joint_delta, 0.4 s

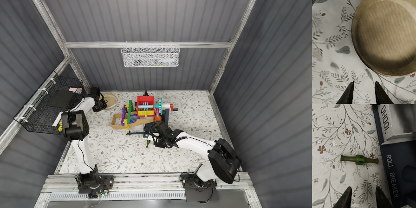R joints 44 82 45 -20 -5 -37, 230 -48 78, 29 45 -84, 96 -16 25, 36. L joints 7 126 100 -41 -6 -23, 514 385 61, 38 15 -91, 50 -86 7, 30. Camera -119 -55 894, 63 0 -78, -1 -100 -1

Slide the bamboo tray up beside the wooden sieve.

R536583590396524318501 L484576623441386355499
